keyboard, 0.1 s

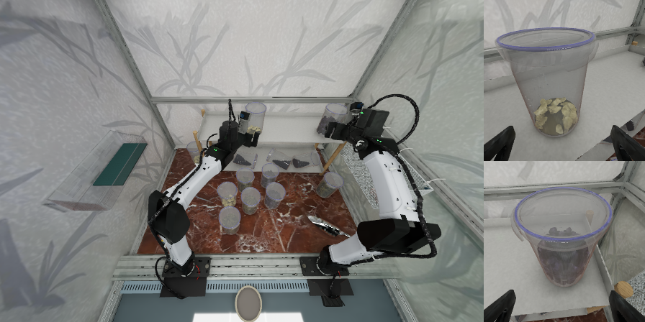R 431 407 534, 11 41 91, 99 1 -13, 92. L 39 430 552, 51 16 84, 85 0 -52, 93. Camera 802, 0 77 64, 100 0 0

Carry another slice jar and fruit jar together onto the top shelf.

R> a6 f6 s11 q1 L> a8 f6 s11 e1
